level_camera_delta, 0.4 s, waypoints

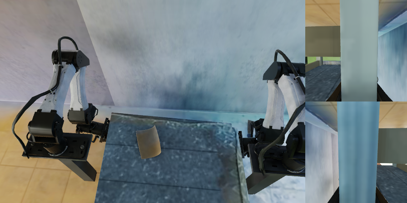R 257 922 375, -93 34 13, -14 1 -99, 41. L -190 921 435, 93 36 -10, 11 -1 99, 41. Camera 1119, -4 83 55, 100 5 0

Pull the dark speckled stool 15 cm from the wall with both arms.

R498496483500499501547 L500495485498501497547
